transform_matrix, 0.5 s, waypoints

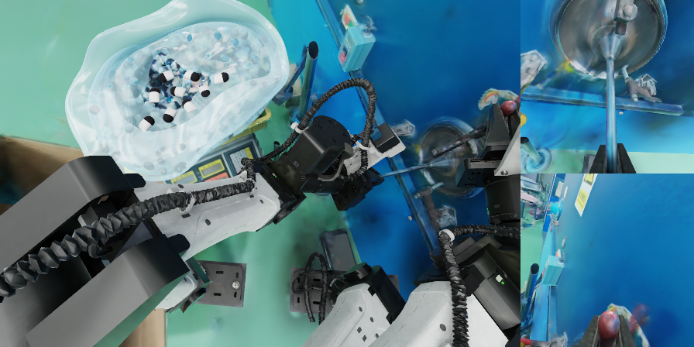R 246 -283 784, 100 -9 -2, -7 -90 43, 13. L 207 -188 616, 15 -89 -43, -92 -28 27, 8. Camera 52 -2 1071, 32 6 -95, 7 -100 -4
right matrix: 0.062 -0.072 0.995 0.246 0.424 -0.901 -0.092 -0.283 0.904 0.427 -0.025 0.784; gripper: 0.013
left matrix: 0.364 -0.919 0.150 0.207 -0.350 -0.284 -0.893 -0.188 0.863 0.273 -0.425 0.616; gripper: 0.008

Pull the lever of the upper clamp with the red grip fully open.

right matrix: -0.042 -0.086 0.995 0.237 0.709 -0.704 -0.031 -0.259 0.704 0.705 0.091 0.810; gripper: 0.000
left matrix: 0.364 -0.919 0.151 0.207 -0.350 -0.285 -0.893 -0.188 0.863 0.272 -0.425 0.616; gripper: 0.000
